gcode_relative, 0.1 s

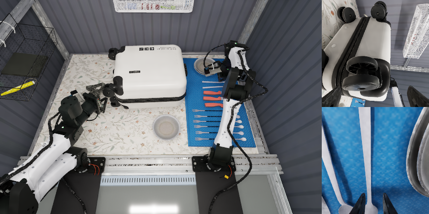R 497 -422 35, 9 -1 -100, 100 -3 9, 25. L 284 204 191, 89 -41 -18, 15 -10 98, 93. Camera -179 -47 827, 52 -1 -86, -1 -100 1

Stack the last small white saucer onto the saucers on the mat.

T1 G91 G1 X-1.6 Y0.8 Z5.7 A0.0 B-0.2 C0.1 S25.7
T2 G91 G1 X-9.5 Y1.6 Z7.2 A-0.2 B-0.8 C0.0 S93.2
